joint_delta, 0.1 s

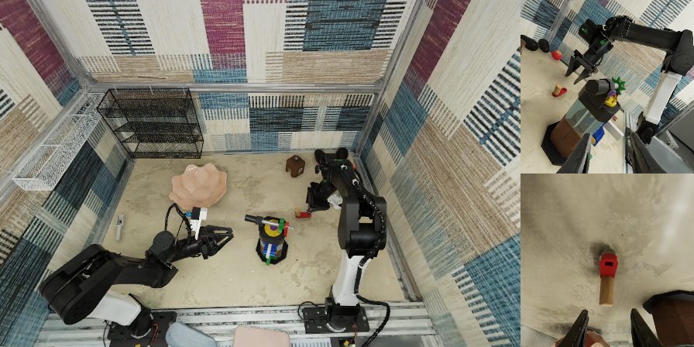R joints -2 110 87 -65 -19 92, 371 -267 84, 4 33 -94, -100 7 -2, 39. L joints -35 85 13 78 39 -41, 214 27 186, 27 -96 10, -78 -16 61, 35. Camera -132 -73 893, 64 -1 -77, -3 -100 -1

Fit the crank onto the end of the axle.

R508519484532516523501 L500500500500500500499
